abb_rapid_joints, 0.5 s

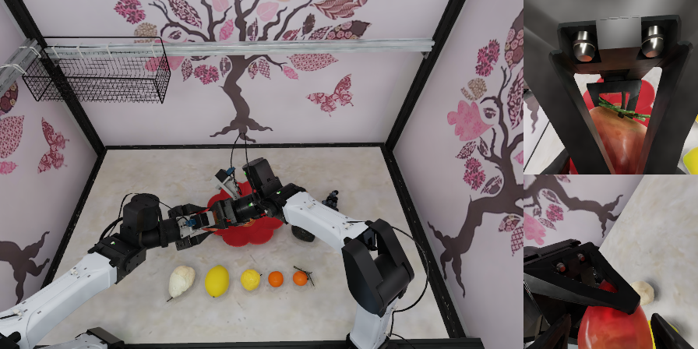R joints 36 102 77 -19 -54 23, 282 69 208, -14 91 -40, 53 -27 -80, 76. L joints -26 67 41 -1 28 46, 289 73 204, 50 -76 -41, -83 -27 -49, 53. Camera -124 -58 889, 64 -1 -77, -2 -100 0
T_ROB_R: MoveAbsJ [35.8,102.3,77.3,-18.7,-54.3,23.0], vmax, fine, tool0;
T_ROB_R: g_MoveTo 76.2;
T_ROB_L: MoveAbsJ [-26.1,67.4,41.3,-1.4,28.4,45.9], vmax, fine, tool0;
T_ROB_L: g_MoveTo 53.0;

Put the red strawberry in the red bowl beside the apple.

T_ROB_R: MoveAbsJ [35.7,102.6,77.6,-16.3,-52.6,25.2], vmax, fine, tool0;
T_ROB_R: g_MoveTo 35.2;
T_ROB_L: MoveAbsJ [-26.2,67.4,41.3,-1.7,28.3,45.9], vmax, fine, tool0;
T_ROB_L: g_MoveTo 34.4;
